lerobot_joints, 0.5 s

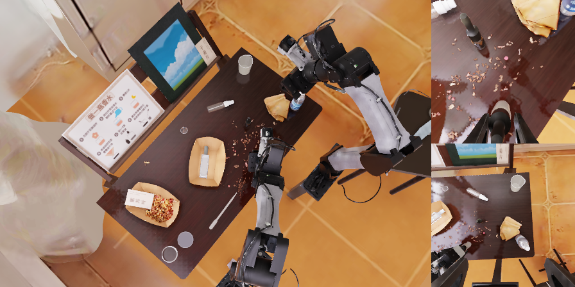R joints -14 76 99 -84 -5 -11, 273 -278 303, 47 -2 -88, -3 -100 1, 92. L joints -62 93 52 -13 -7 -10, 211 -110 58, 39 -44 -81, -77 -64 -2, 30. Camera 128 215 1230, 18 -20 -96, -75 -67 0
{"right_j1.pos": -13.6, "right_j2.pos": 76.2, "right_j3.pos": 98.9, "right_j4.pos": -84.5, "right_j5.pos": -4.5, "right_j6.pos": -10.7, "right_grip.pos": 100, "left_j1.pos": -61.9, "left_j2.pos": 93.4, "left_j3.pos": 52.3, "left_j4.pos": -13.2, "left_j5.pos": -7.0, "left_j6.pos": -9.7, "left_grip.pos": 33}

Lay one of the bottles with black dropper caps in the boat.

{"right_j1.pos": -13.6, "right_j2.pos": 76.2, "right_j3.pos": 98.9, "right_j4.pos": -84.5, "right_j5.pos": -4.5, "right_j6.pos": -10.7, "right_grip.pos": 100, "left_j1.pos": -61.5, "left_j2.pos": 93.4, "left_j3.pos": 52.0, "left_j4.pos": -11.9, "left_j5.pos": -6.7, "left_j6.pos": -9.8, "left_grip.pos": 0}
